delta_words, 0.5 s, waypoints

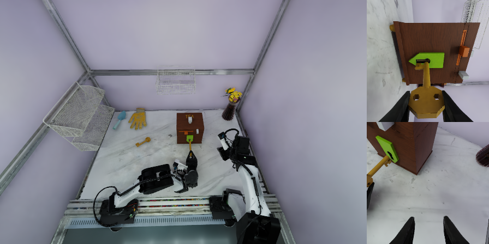R 234 734 391, -25 70 67, 87 -14 48, 39. L 51 821 388, -1 0 100, 1 -100 0, 42. Camera 904, 0 78 63, 100 0 0

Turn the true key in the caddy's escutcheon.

R open 1 L left 1 up 3 away 7 tipaway 0 close 6
